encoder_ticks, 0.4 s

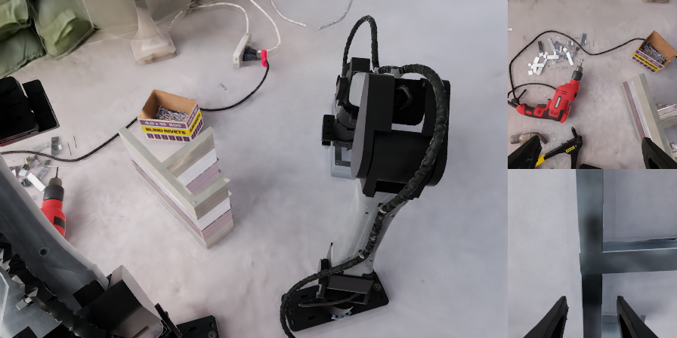R joints -23 102 65 -39 0 0, 333 -306 45, 21 -9 -97, -39 -92 0, 49. L joints 26 78 110 -89 7 11, 254 265 362, 54 13 -83, 22 -98 -1, 93. Camera -123 31 712, 55 -15 -82, -26 -96 0
1789,3211,2783,1603,2047,2047,49,2347,2936,3304,1033,2131,2177,93

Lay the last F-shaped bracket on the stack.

1790,3227,2763,1628,2049,2043,50,2347,2936,3304,1033,2131,2177,93
